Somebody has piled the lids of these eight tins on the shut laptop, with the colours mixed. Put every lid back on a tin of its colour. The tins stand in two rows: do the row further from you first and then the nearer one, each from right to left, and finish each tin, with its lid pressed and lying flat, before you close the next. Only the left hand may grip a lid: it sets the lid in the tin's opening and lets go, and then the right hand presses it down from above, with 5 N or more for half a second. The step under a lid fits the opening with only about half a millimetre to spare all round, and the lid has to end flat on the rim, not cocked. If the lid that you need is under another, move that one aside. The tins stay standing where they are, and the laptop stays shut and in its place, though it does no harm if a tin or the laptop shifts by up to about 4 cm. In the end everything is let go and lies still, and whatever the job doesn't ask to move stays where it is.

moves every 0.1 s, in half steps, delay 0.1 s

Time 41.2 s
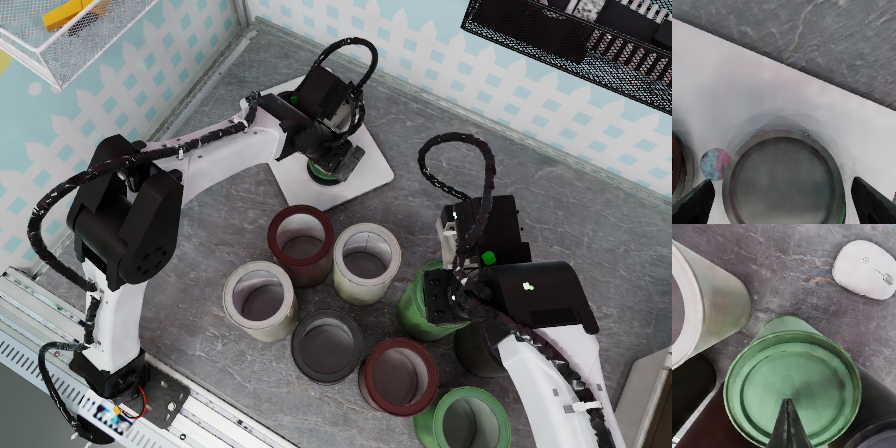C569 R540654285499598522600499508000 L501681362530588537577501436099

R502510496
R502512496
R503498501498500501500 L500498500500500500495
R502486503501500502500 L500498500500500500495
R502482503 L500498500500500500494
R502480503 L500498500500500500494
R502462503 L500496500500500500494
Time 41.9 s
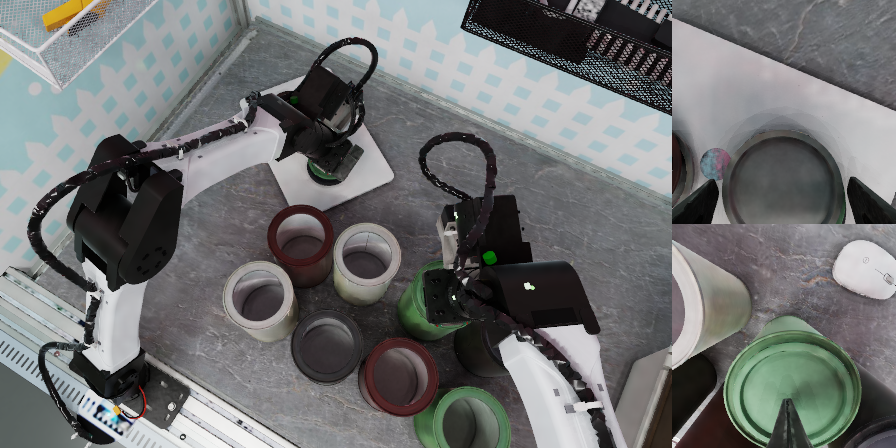C569 R540654285499598522600499508000 L501681362530588537577501436092

R500444504 L500494500500500500494
R498428497 L500476500500500500494
R496424481503498501500 L500458500500500500494
R492436454502496499500 L501418490500502500495
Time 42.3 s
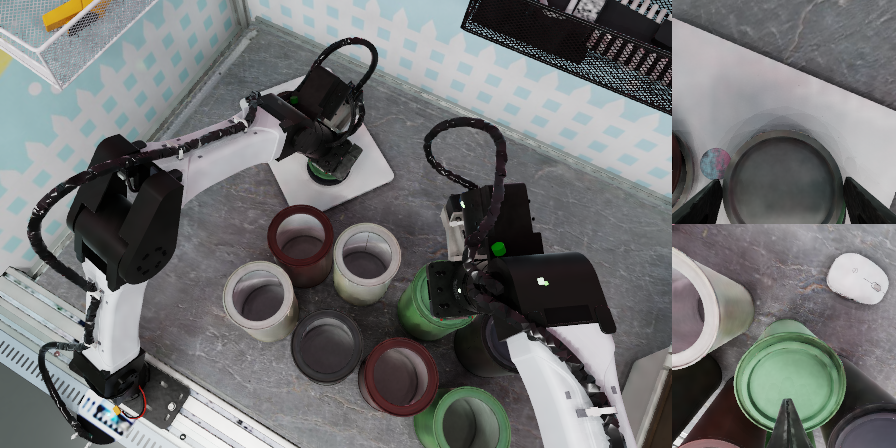C569 R541647287499597524600499507000 L501681362530588537577501436087

R484446433503492501500 L506378483502504499507
R479446413510490501500 L512346456502510499500
R472446400514486501500 L513322430502516499500
R468452405517486502500 L516326392502522499500
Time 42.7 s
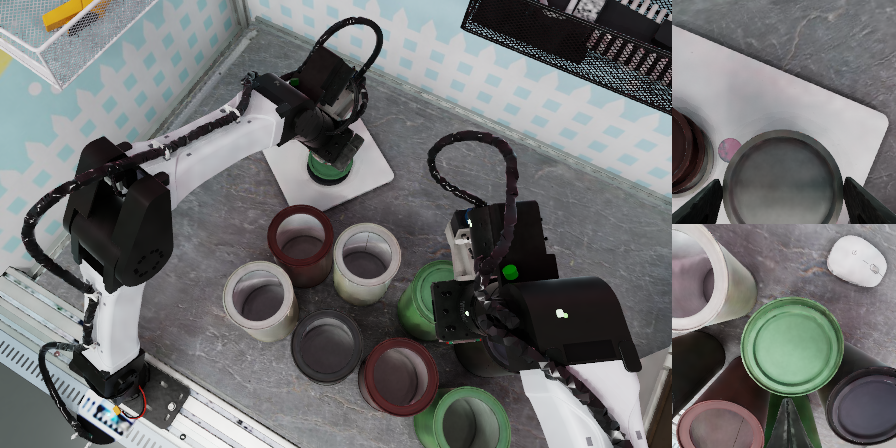C569 R540643277499597523600499509000 L502669360529589535576501435087

R470458420520486502500 L517346365498528501500
R477468444517490502500 L514392344496532505500
R481474460515492503500 L513424338492534507500
R486476483513494502500 L512456336492534507500
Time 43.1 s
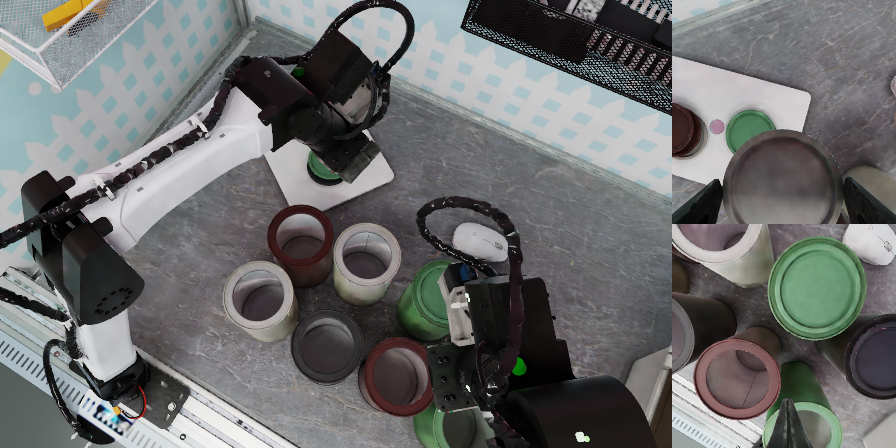C569 R536640262496596528599499516000 L508646338535589530563502423087

R489478493511496503500 L508478334493534508500
R491478501510498501500 L508492345495530507500
R493478500510498501500 L508494359496528505500
R493476500510498501500 L505496393498520501500
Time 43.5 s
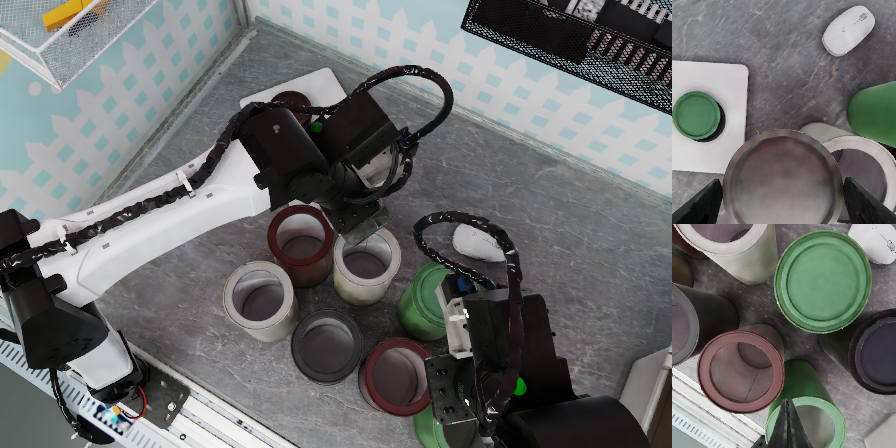C569 R535640261496596528599499517000 L511646315535591520548501412087

R493476500510498501500 L502500420500514500500
R493476500510498501500 L500500452501506497500
R493476500508498502500 L500498477
R496478500508498502500 L500492493503496494500
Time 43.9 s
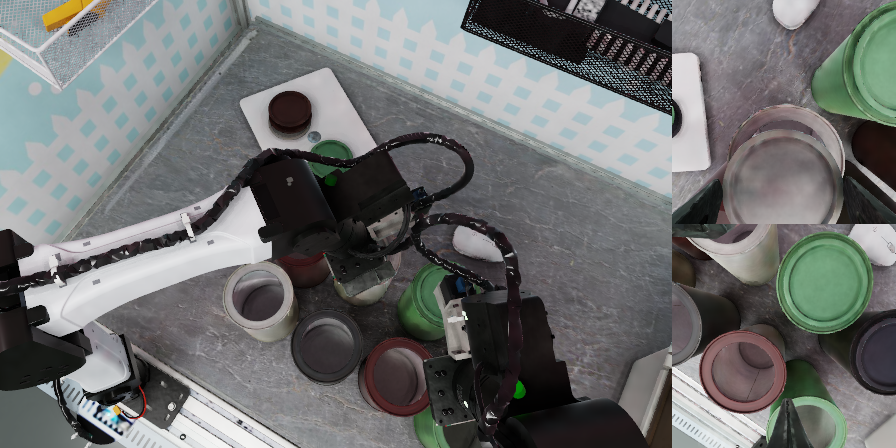C569 R535639261495595529598500517000 L512650301534593514538500407087

R498484501 L502484499505496493500
R498488504 L502478503506496490500
R499492505 L500478504505496493500
R499494505 L499476503505496493500
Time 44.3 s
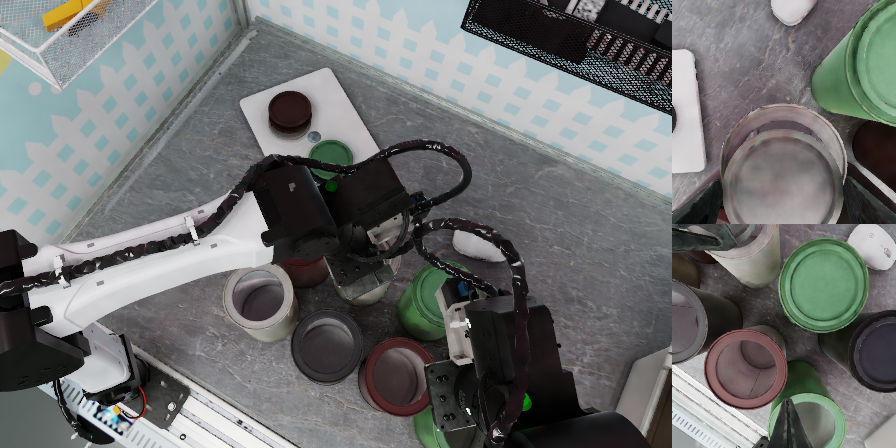C569 R535638260495595531598500518000 L512652300534593514538500408087

R500494504 L499474503505496493500
L499474503505496493500
L499478503505496493500
L499486503
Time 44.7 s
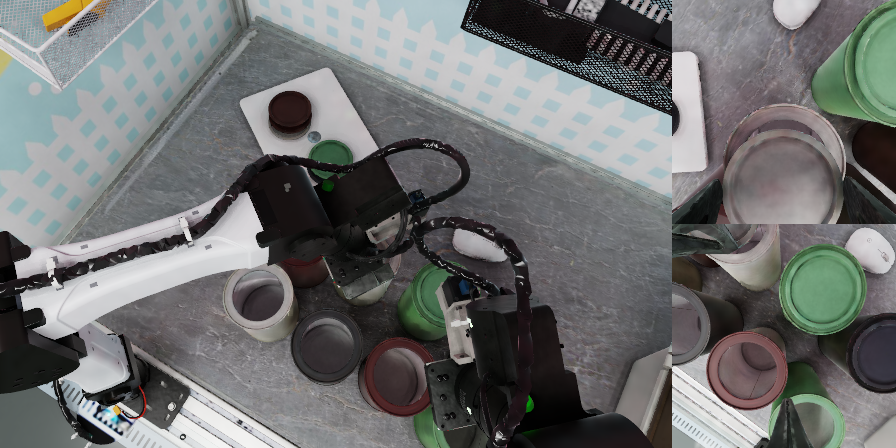C569 R535637261495594533598500518000 L511650301535592516539500408087

hold
L500504500
L499506498
L501506497
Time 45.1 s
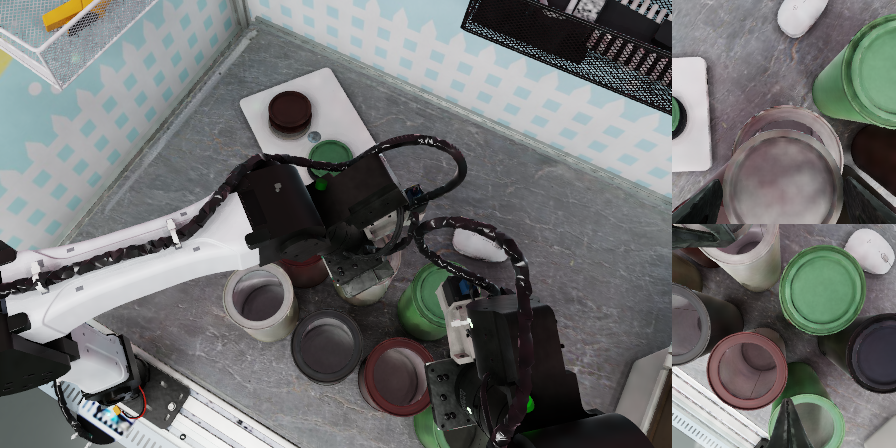C569 R535637261495594533598500518000 L511648301537591517540501409087

L501506497
L502504499
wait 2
L504504500
L504506500499502503500
L512514500
L514522501498500504500
L517528502
L515530503498500504500
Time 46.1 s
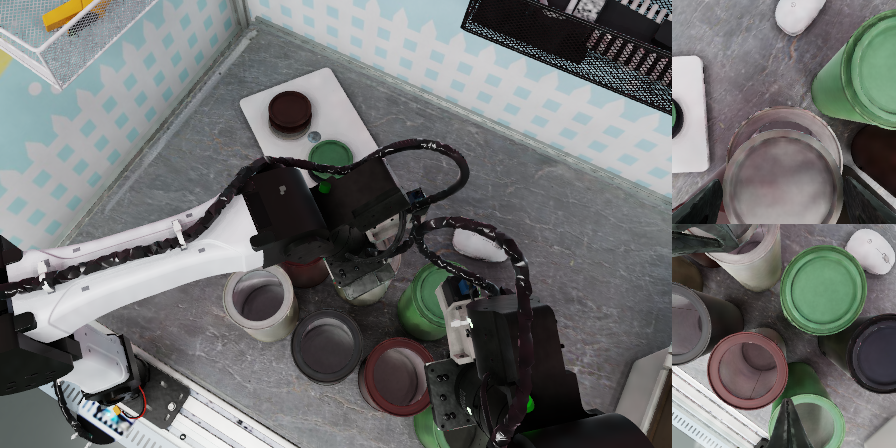C569 R534637261494594533598500518000 L512650300536592517540501408087

L511528503
L506528503
L503528501
L503526501
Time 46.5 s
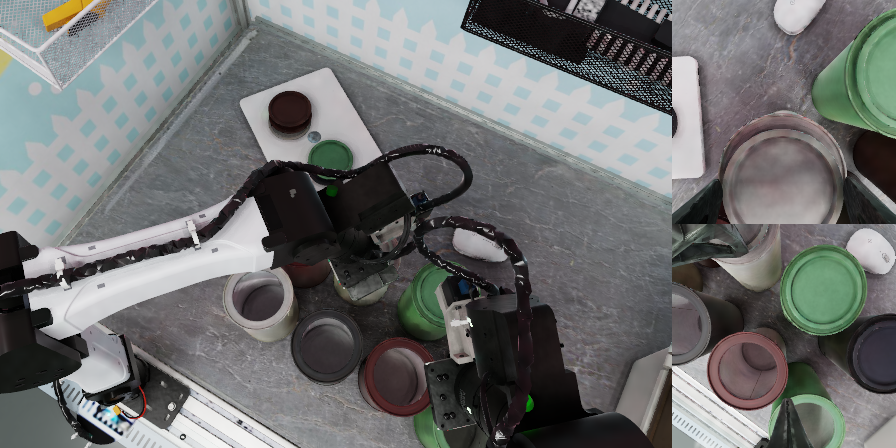C569 R534637261494594532598500518000 L513653301536592517540501408087

L505520501
L506516503
L506516503
L506516503
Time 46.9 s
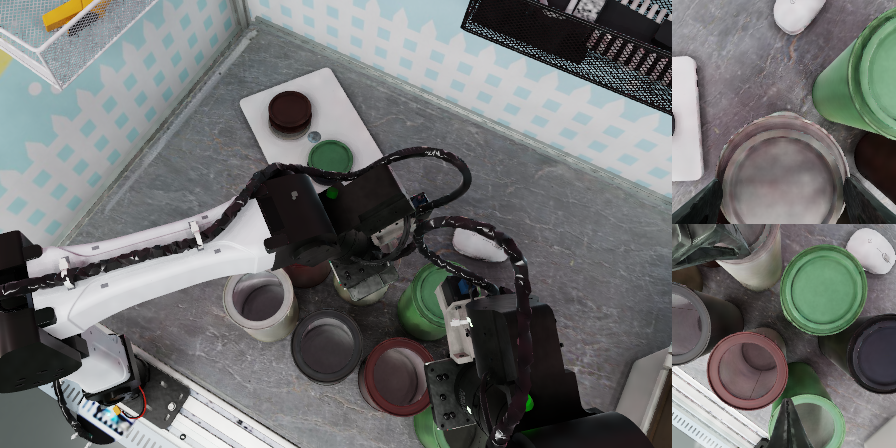C569 R534637261494594532598500518000 L514653301537591517540501408087

L505516501
L505516501
L503516501497500506500
L503516501497500506500
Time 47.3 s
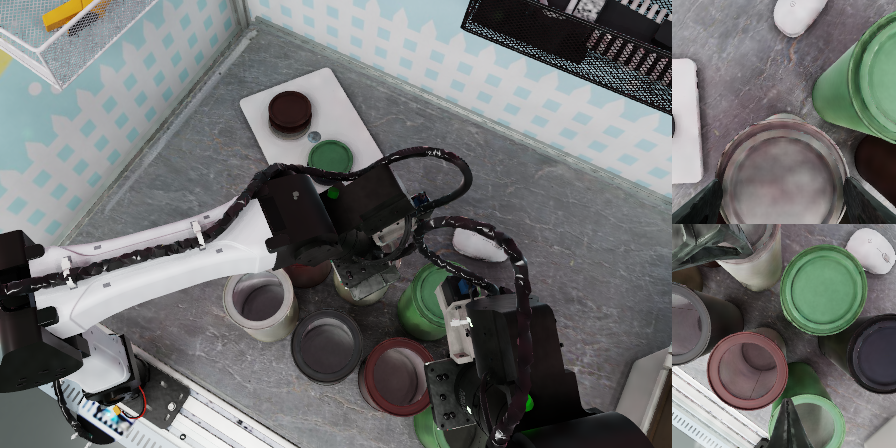C569 R534637261494594532598500518000 L514653301537591517540501408087

L503514501
L503512501498500504500
L503508501499500503514
L500508500499500503512
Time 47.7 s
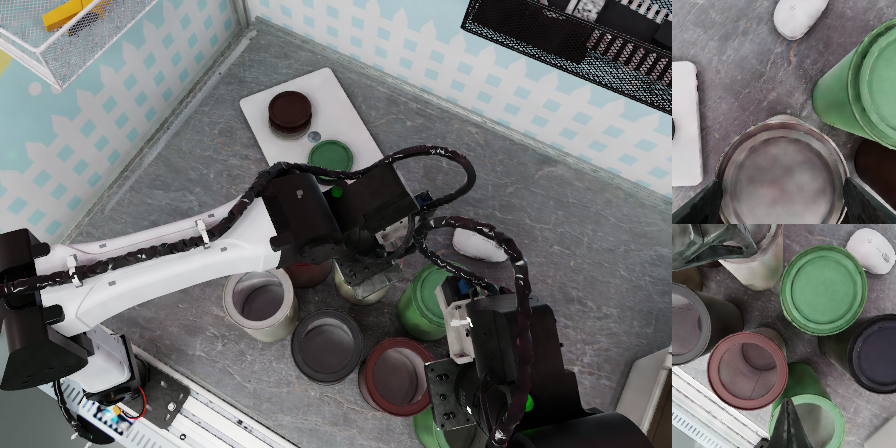C569 R534637261494594532598500518000 L515654302537591517540501408091

L500504500499500503508
hold
L496486498
L494476497
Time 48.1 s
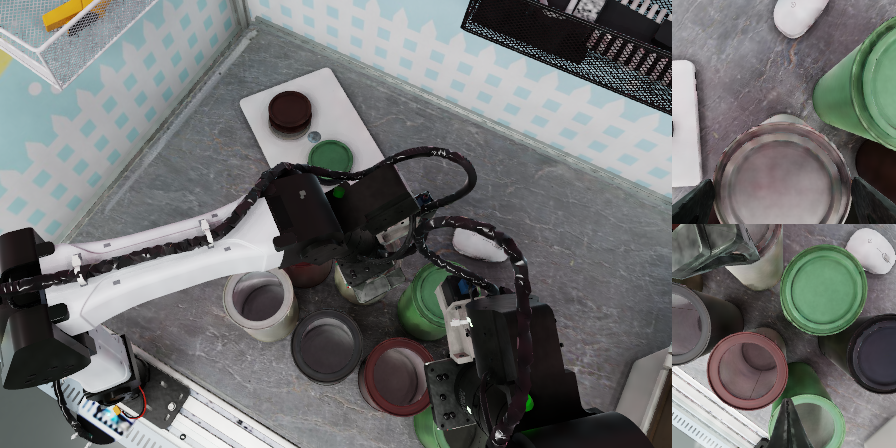C569 R534637261494594532598500518000 L515654302537592517540501408099

L491456496
L489442497
L483440510500496500500
L475448521500494500500
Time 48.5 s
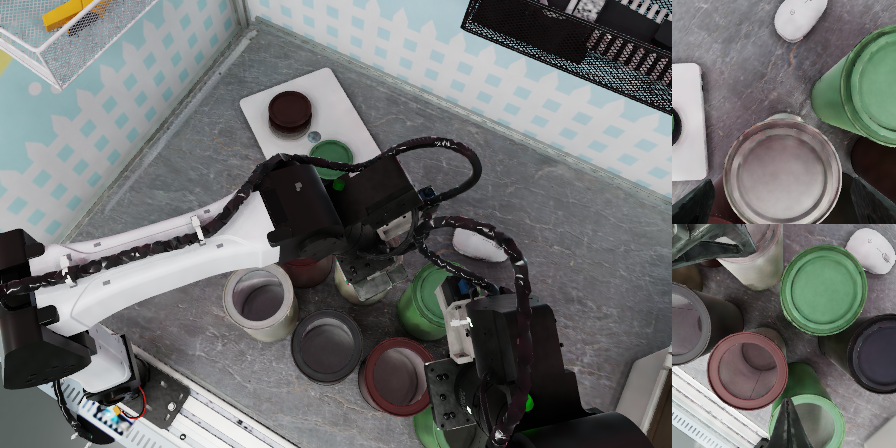C569 R534637261494594532598500518000 L515649302537591517540501408099

R498502504 L462468550500488500500
R495502507 L453480578500482500500
R485506530500498500500 L444486611501474497500
R473508550503496501500 L446484626502472496500
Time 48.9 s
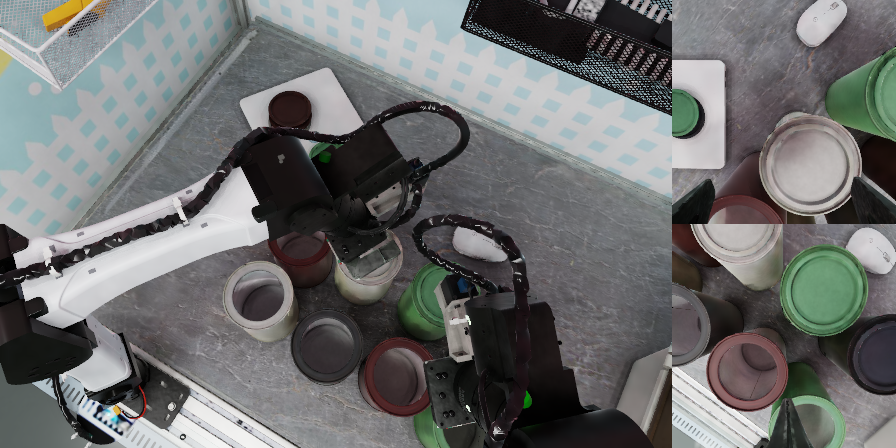C569 R534637262495595532598500518000 L509645313535591521550501413099

R454514584504494500500 L447486637501472495500
R440518608507492500500 L450492637501474495500
R432518630510492501500 L450504637501474495500
R430520635510492501500 L449508636502474496500
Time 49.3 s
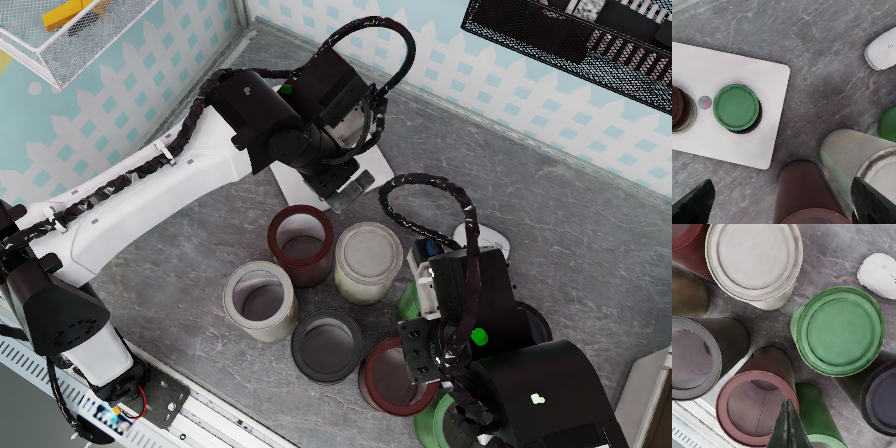C569 R526641277493595531597500524000 L499644336531591529566502425099

R436516625510494501500 L454524635503474494500
R442514612508494502500 L457538638505474493500
R458510582507496500500 L458556635507476492500
R468508560 L463564635507476492500
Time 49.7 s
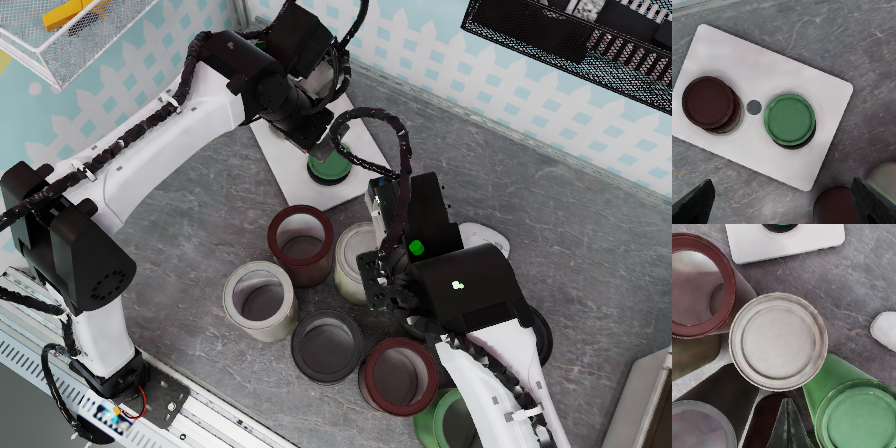C569 R517644295490593535596500527000 L491651355526591533577502436099

R479506528 L465566636511476491500
R486506512 L468564636513476490500
R495508499 L473556624513478490500
R497508495 L476546614513478490500
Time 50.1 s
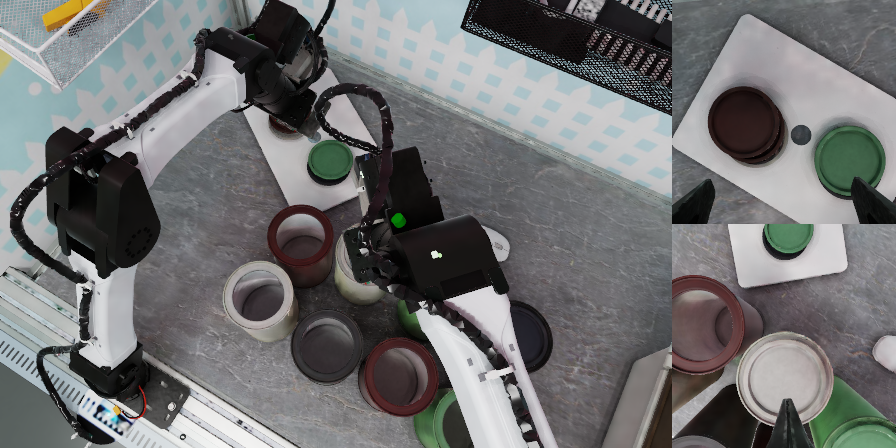C569 R514644302489592537596500528000 L483668376521591537585502448099

R498510497 L485528582511484491500
R498510497 L490516559510488494500
R498510497 L498502536510494494500
R498508497 L500494528509496495500
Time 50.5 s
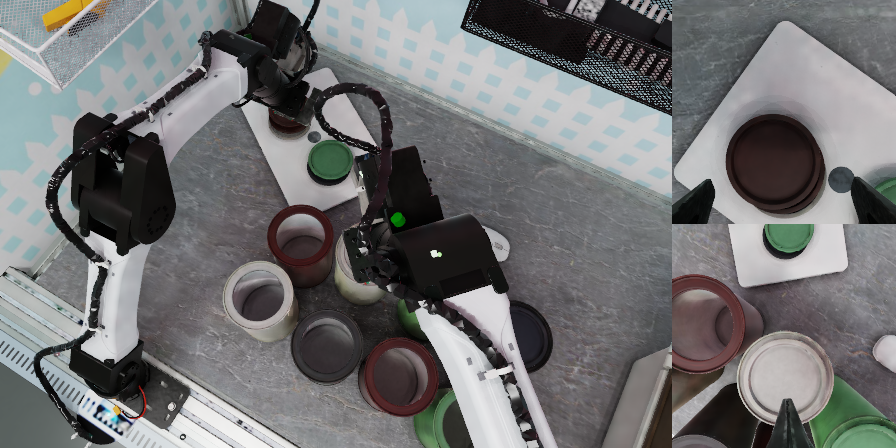C569 R514644302489592537596500528000 L481674385520590540589501454099

R498506497 L499490522507498496500
L496494516505498497500
L496494516505498497500
L496496516
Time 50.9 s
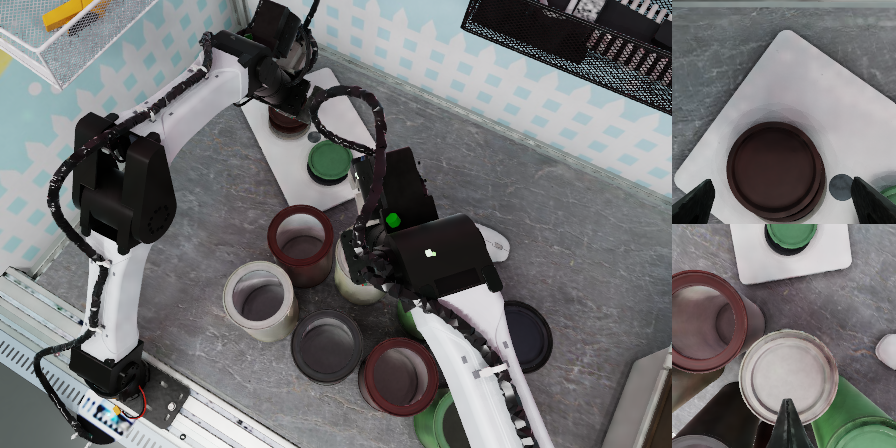C569 R513645301490593536596500528000 L481674386520589541589501454099

L495496515
L495498512
L498498508
hold
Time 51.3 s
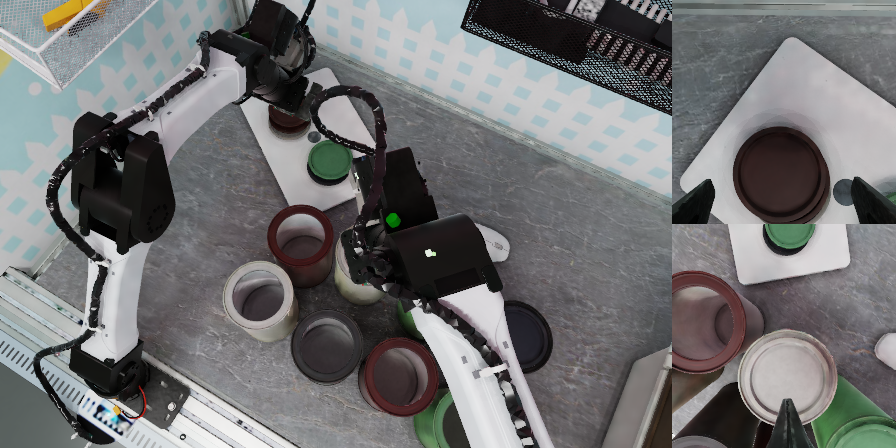C569 R513645301490593536596499528000 L480673388521588543589501455099

hold
hold
L503496501
L502496499
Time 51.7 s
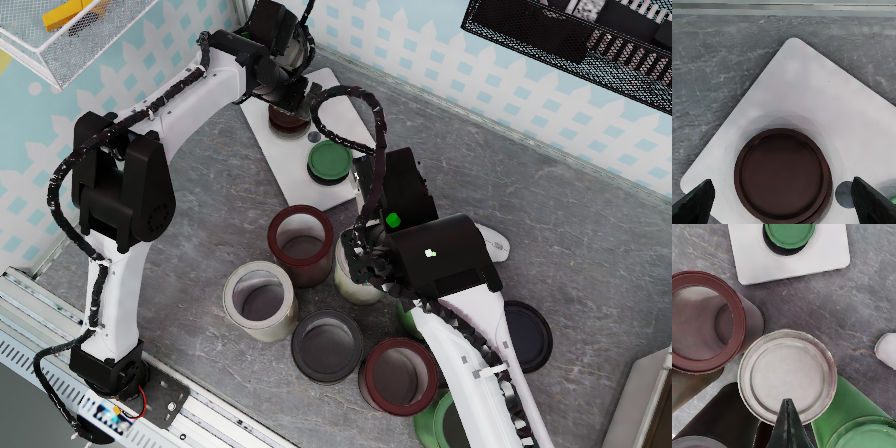C569 R513645301490593536596499528000 L480674388521588543589501455099

hold
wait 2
R501510502
R501520502500498500500 L499500498
R500532504 L497502499
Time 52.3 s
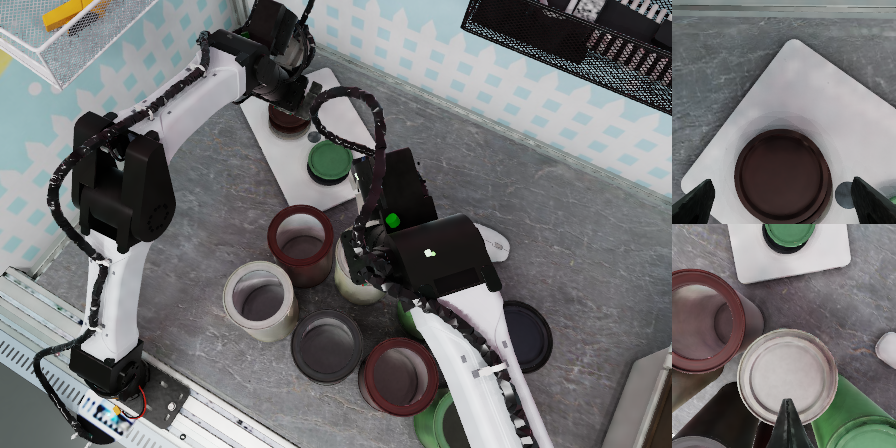C569 R513646301491593535596499528000 L480674388521588543589501455099

R499532510 L496506500
R498522513507498505500 L495512499
R497510515510498506500 L492520498
R499508510507498505500 L491528496
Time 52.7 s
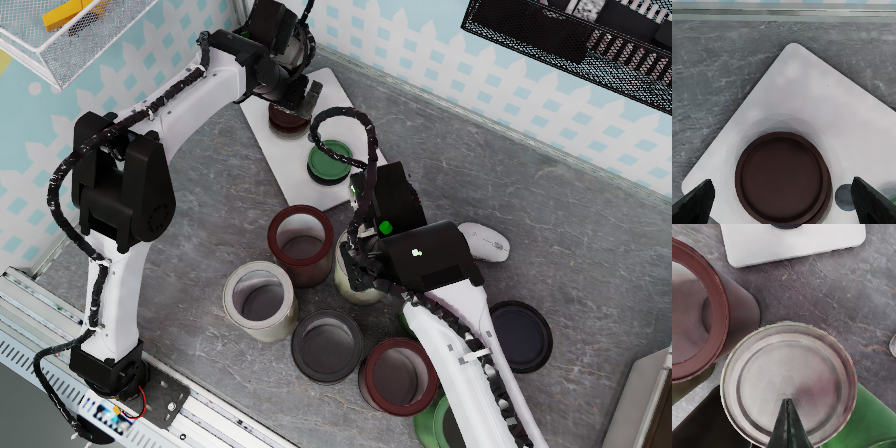C569 R513654300491594532596499528000 L481674389521587544589501455099

R503520501501498502500 L491530496
R508546482486498496500 L492528498
R512570465473498493500 L495526499
R518592448462498490500 L494528497
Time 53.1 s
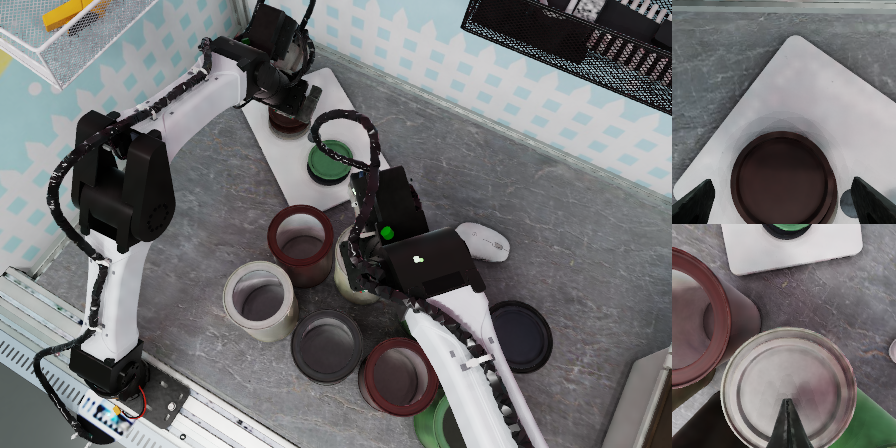C569 R513654301491593535596499528000 L480677388521587544589501455099

R524614430451498487500 L494528497
R524612433451498487500 L493526495
R522610434453498486500 L493524495
R522610434451498487500 L493522495
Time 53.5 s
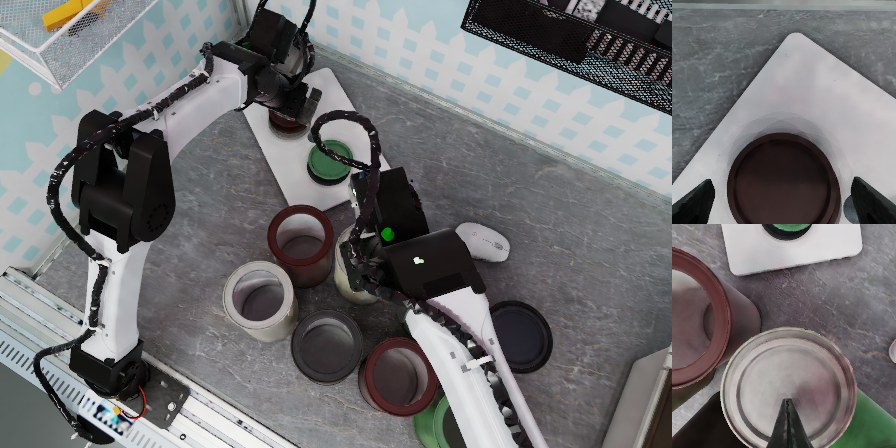C569 R513654301490593535596499528000 L480678389521587545589501455099

R522610434451498487500 L493522495
R522610434451498487500 L493520495
R522610434451498487500 L492520493
R517584453464498491500 L492522493
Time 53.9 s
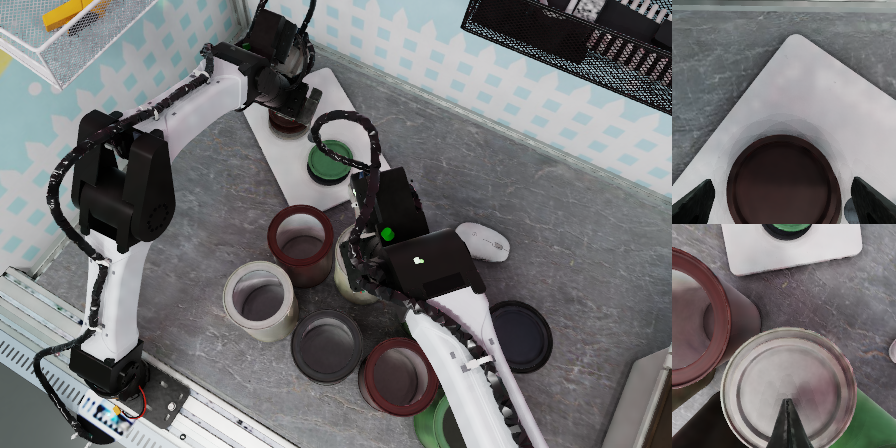C569 R513654301490593535596499528000 L480678389522586545589501455099

R511560471475498493500 L492522493
R506538487486498496500 L492520493
R503516501496498500500 L495514496
R503518498 L498508497
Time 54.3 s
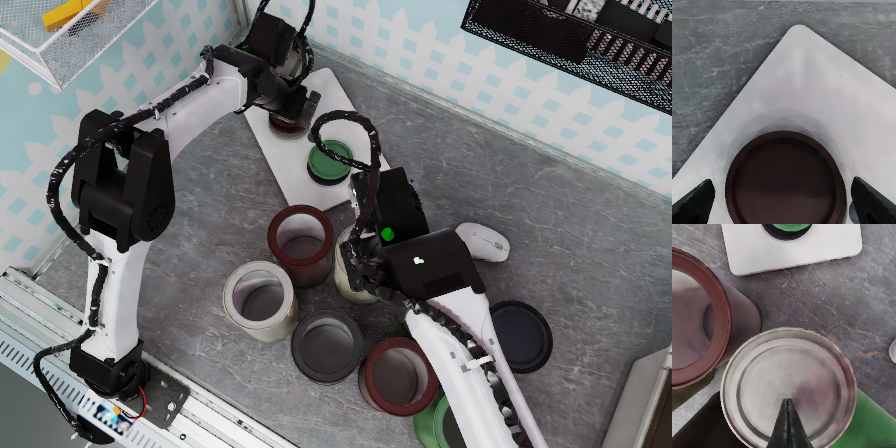C569 R513654301490593535596499528000 L479680388521587544590501455099

R505520497495498499500
R502518496495498499500
R502520496495498499500
R505520497493498500500
R502520496493498500500
R503518498495498499500
R502520496495498499500
R505520497495498499500
R502520496493498500500
R502520496493498500500
R505518497495498499500
R505518497495498499500
R503504501498498501500 L501498502500500500495
R500488507501498502500 L501498502500500500495
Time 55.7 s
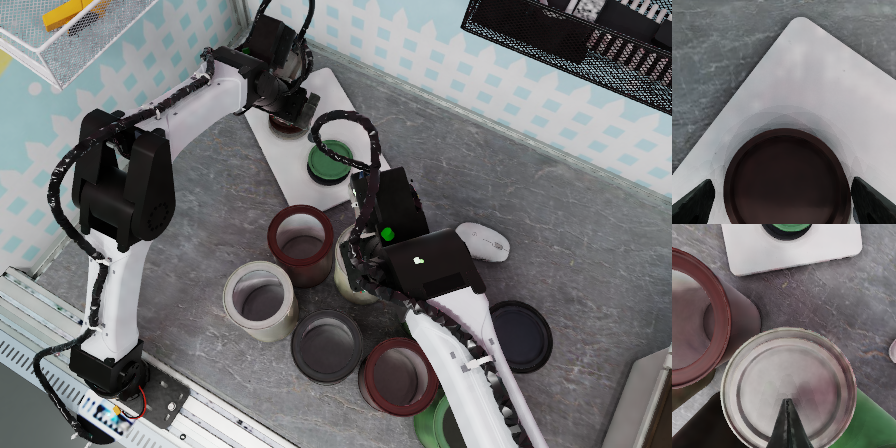C569 R513654301490593535596499528000 L479681388520588543589501455098

R500484507 L501498502500500500494
R499482505 L503498501500500500494
R500464504 L500496500500500500494
R499446503 L500494500500500500494
